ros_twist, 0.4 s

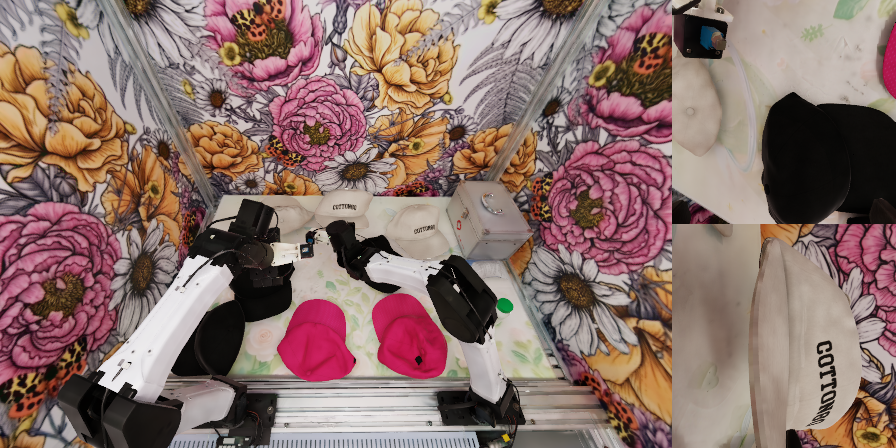R 486 31 145, 94 5 -34, 34 -1 94, 5. L 304 207 225, 47 -14 -87, -88 -9 -46, 92. Camera -60 58 795, 64 -1 -76, -1 -100 0

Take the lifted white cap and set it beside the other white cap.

right_twist: {linear: {x: 0.000, y: 0.000, z: 0.002}, angular: {x: 0.01, y: -0.01, z: 0.00}}
right_gripper: {position: 0.000}
left_twist: {linear: {x: 0.000, y: 0.000, z: 0.000}, angular: {x: 0.00, y: 0.00, z: 0.00}}
left_gripper: {position: 0.093}
